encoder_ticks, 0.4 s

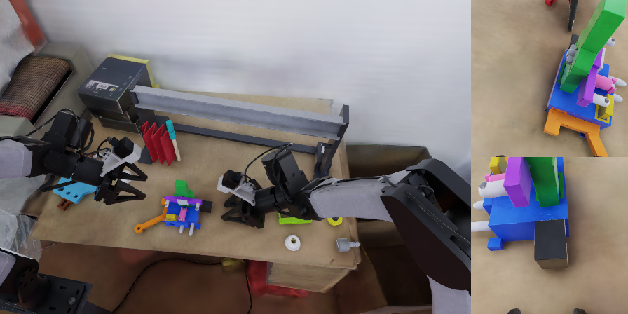R joints 47 123 66 9 -40 -26, 252 32 15, -11 82 -56, 99 4 -13, 34. L joints -8 81 37 -21 51 47, 250 238 78, 15 -80 -58, -93 -31 19, 54. Camera -49 -39 673, 57 10 -81, 17 -99 0
2580,3442,2804,2153,1597,1748,34,1960,2968,2468,1808,2627,2578,54

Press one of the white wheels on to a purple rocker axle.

2600,3242,2790,2037,1605,1756,34,1978,2849,2520,1661,2465,2106,54
